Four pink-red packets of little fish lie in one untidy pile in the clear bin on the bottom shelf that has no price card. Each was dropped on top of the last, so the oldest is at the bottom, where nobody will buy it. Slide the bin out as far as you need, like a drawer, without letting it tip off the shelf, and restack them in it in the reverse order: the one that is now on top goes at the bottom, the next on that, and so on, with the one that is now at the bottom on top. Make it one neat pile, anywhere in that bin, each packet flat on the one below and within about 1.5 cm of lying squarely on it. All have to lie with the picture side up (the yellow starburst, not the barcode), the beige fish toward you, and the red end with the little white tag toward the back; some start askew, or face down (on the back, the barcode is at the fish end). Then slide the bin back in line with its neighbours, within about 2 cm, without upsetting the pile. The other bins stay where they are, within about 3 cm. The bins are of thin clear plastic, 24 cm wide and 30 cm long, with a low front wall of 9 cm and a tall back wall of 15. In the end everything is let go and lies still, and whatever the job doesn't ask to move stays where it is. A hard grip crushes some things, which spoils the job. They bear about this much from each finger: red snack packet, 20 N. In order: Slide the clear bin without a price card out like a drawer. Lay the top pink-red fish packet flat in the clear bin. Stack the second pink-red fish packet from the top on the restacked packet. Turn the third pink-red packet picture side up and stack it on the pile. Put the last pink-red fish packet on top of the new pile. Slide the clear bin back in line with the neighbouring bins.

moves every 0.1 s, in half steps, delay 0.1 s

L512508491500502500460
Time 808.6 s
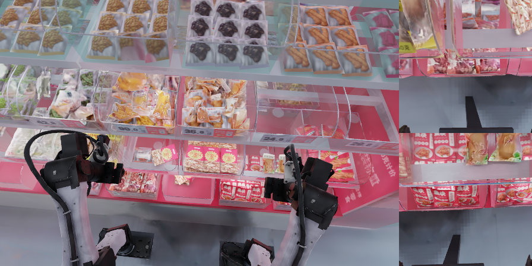C556 R573672309507588548599499487092 L428676325508590543599496489092

L521516483500506500460
L538528468502510500471
L550534461506510500490
L538526470506506500495
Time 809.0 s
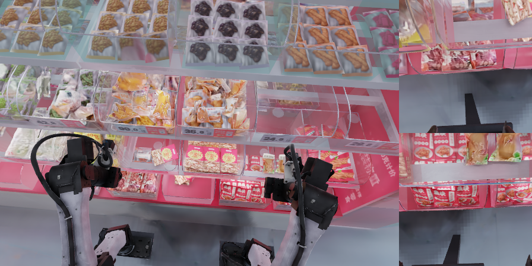C556 R573672309507588548599499487092 L432680321510591541599497483045

L539530474510504499500
L547536475512508501500
L550544469512508503500
L553540475516504501500
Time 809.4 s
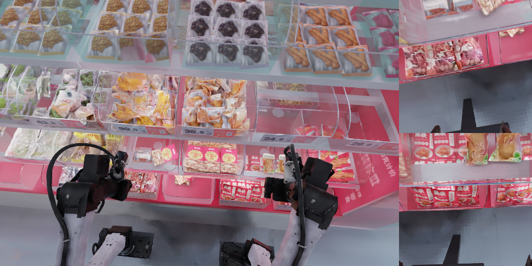C556 R573672309507588548599499487092 L441685316515588546596499471043

L553536483524500501500
L547532489524496499500
L544530492524490497500
L544530494524488495500
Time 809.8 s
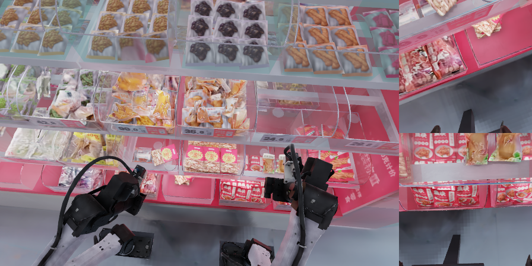C556 R573672309507588548599499487092 L453692310522583551589504455043

L548530493526490495500
L550528493528490492500
L552528493528492492500
L554530493526494495500
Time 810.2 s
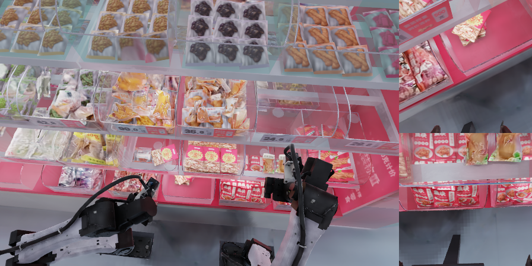C556 R573672309507588548599499487092 L464699306527578557585509448043

L550528493524494493500
L546522495522496493500
L538516496518496491500
L532512498516498493500
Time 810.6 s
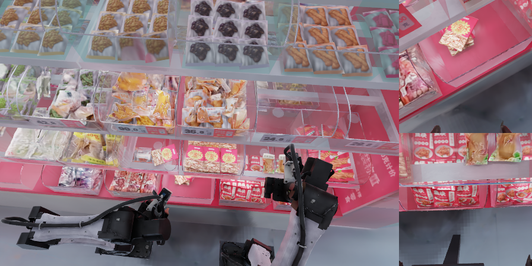C556 R573672309507588548599499487092 L473705303529572563583514446043

L520506499512498493500
L518504499510498495500
L518502499510498493500
L518504499508500494500
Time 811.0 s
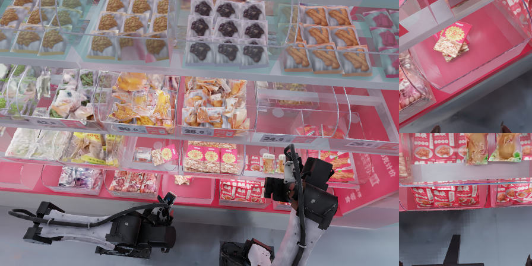C556 R573672309507588548599499487092 L477706302531569565582515445043

L516504499508500494500
L516504499508500496500
L516504497508500496500
L512504499506500496500
